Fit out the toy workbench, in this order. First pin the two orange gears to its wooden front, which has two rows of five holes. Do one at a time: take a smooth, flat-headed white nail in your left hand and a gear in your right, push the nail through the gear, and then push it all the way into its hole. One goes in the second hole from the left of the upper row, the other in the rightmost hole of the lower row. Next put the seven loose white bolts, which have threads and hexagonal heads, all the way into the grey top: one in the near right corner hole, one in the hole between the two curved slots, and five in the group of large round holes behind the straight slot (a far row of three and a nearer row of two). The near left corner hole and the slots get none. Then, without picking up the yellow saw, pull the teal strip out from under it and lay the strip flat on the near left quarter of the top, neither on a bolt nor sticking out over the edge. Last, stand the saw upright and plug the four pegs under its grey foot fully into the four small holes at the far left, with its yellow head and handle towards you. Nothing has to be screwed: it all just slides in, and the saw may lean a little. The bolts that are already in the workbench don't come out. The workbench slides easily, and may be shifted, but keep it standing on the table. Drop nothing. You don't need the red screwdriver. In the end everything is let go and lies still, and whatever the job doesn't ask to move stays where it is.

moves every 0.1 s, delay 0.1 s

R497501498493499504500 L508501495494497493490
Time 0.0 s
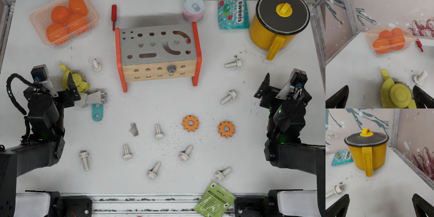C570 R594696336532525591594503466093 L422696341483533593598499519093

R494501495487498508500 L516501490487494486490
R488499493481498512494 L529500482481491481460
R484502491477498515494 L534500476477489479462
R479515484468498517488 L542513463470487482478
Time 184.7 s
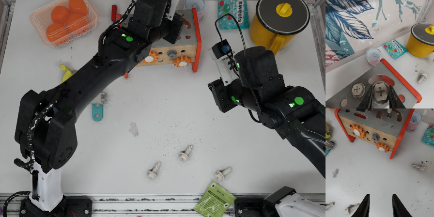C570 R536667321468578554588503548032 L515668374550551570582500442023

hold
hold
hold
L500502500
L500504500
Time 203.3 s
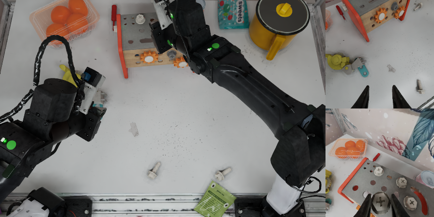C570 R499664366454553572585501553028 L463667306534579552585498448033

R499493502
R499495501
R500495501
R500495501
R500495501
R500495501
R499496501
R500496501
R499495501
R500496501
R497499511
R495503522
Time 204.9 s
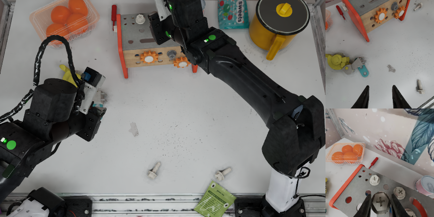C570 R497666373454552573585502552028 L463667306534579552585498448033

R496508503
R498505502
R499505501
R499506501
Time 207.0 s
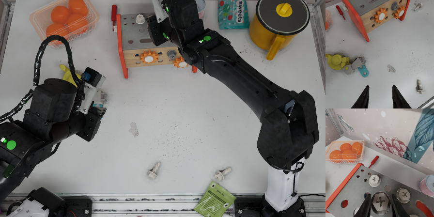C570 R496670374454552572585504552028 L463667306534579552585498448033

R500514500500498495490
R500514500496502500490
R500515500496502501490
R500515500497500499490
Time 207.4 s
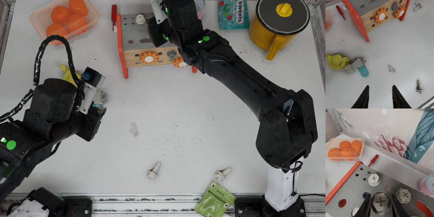C570 R496672375454553571585502553028 L463667306534579552585498448033

R500513499
R500511499
R500510499
R500509499
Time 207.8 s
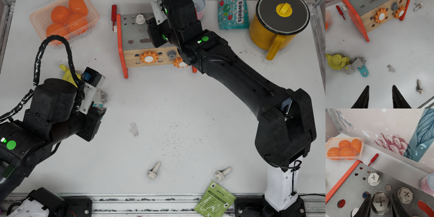C570 R496673375454553571585502553028 L463667306534579552585498448033

R500509499
R500509499
R500509499
R500509499
R500509499
R500507499
R500505498
R500504498
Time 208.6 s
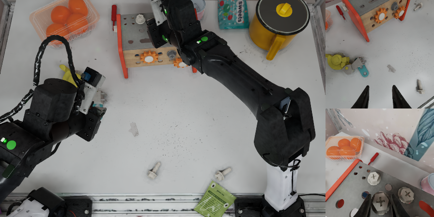C570 R496674375455554571585502553028 L463667306534579552585498448033

R501504498
R500504498
R500504498
R500503498
R500503498
R501503498
R500503499
R500503498
R501503498
R501509498502500500490
R501514498504500502490
R501516498504500502490
R500509499504500502490
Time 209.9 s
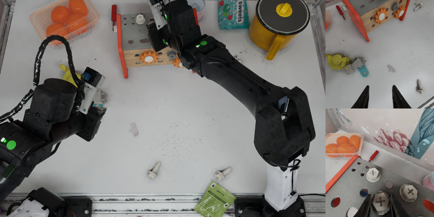C570 R497681374455554571585502552028 L463667306534579552585498448033

R499500500504500502490
R499500500503500501490
R499499499502500501514
R500499499501500500510
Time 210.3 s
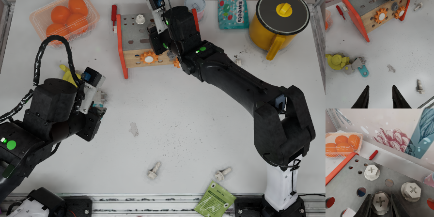C570 R496681375454551572585502552029 L463667306534579552585498448033

R500499499501500500509
hold
hold
R500501498
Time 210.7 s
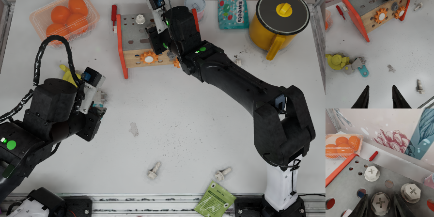C570 R496681375454550573585502552038 L463667306534579552585498448033

R500501498
R501501498
R500501498
R503489495
R505477492
R514471469498497491500
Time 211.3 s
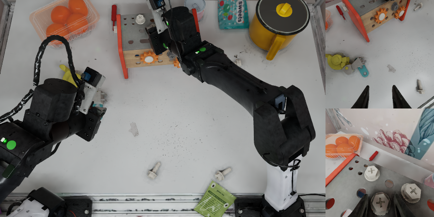C570 R496682375454551573585502552038 L463667306534579552585498448033

R523463446496493483500
R527466423495488475505
R525477409494483469505
R519501402492478463500
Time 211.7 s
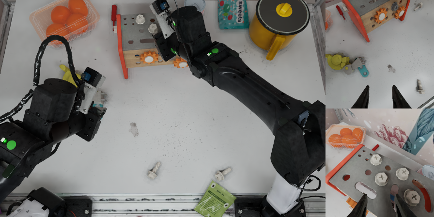C570 R502670358456560567580491560043 L463667306534579552585498448033

R519521402489475459500
R521530408489474459500
R523529413491473460500
R522523419493472463500
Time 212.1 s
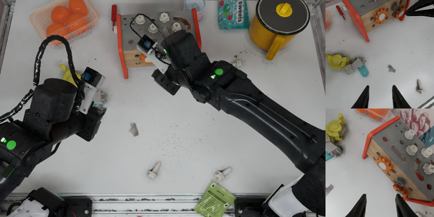C570 R503676331465579550555474580043 L463667306534579552585498448033

R521518424495471466500
R519515431496472469500
R520515436497472470500
R519513443497473473500
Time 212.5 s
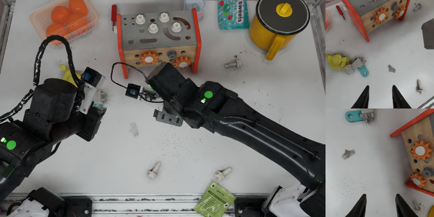C570 R503682310476590537520467592043 L463667306534579552585498448033

R518512448498474474500
R518510453498476476500
R516510456499476477500
R516512460499477478500
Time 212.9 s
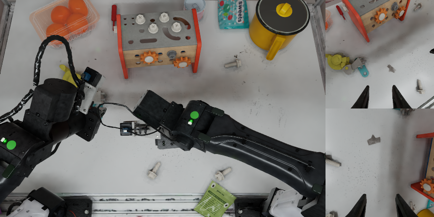C570 R503685296485594531490468594043 L463667306534579552585498448033

R515514463499478478500
R515516466499479478500
R515516467499479478500
R514514470500480479500
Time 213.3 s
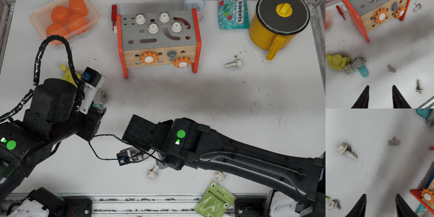C570 R502689287493596528466471589043 L463667306534579552585498448033

R514512472500481480500
R513510474500482481500
R512509476501482482500
R510507478501483482500
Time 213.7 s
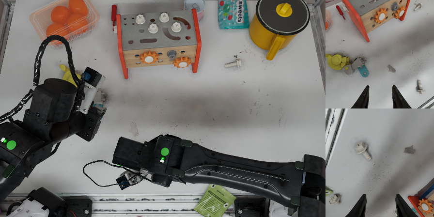C570 R501693279500596527447477582043 L463667306534579552585498448033

R509505480501483483500
R507504482501483483500
R507504483502484484500
R506503484502484484500
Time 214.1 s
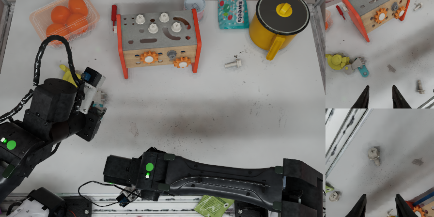C570 R499697273506596528433483572043 L463667306534579552585498448033

R506504486502485484500
R506503488502486484500
R505503490502487484500
R505503493501488484500
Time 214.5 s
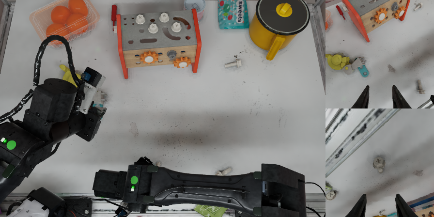C570 R495701269511595530423489563043 L463667306534579552585498448033

R504502495501490485500
R507503498501492487500
R510503498501494488500
R513504498501495489500
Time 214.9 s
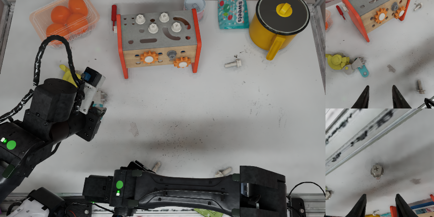C570 R492704269515594530419494558043 L463667306534579552585498448033

R513505497501496491500
R513501497501496492500
R513499497502496493500
R514498497501497492500
